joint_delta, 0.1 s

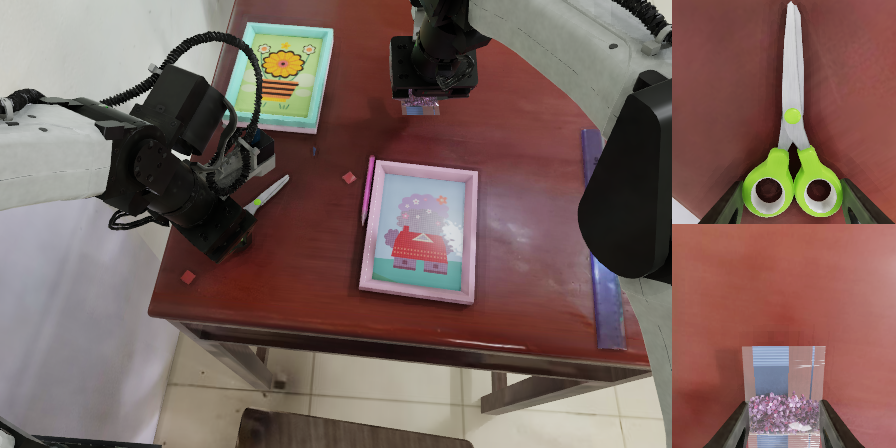R joints 27 145 132 -61 4 21, 501 -69 49, 28 6 -96, 10 -99 -4, 49. L joints -22 100 54 -32 4 17, 299 177 15, 16 -15 -98, -63 -78 1, 68. Camera 53 0 564, 42 6 -90, 7 -100 -3

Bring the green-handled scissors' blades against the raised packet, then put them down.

R490524492498518532489 L497503499521506516497
